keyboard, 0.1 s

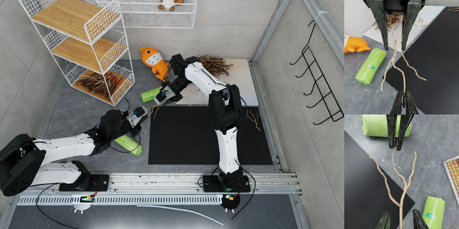R -31 751 508, -61 76 -24, -65 -31 69, 27. L -101 757 431, 67 38 64, 60 24 -77, 4. Camera 891, 2 86 51, 100 -3 0

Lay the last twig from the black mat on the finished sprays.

R> d12 r8 w3 k3 e3 l2 L> a8 s3 x4
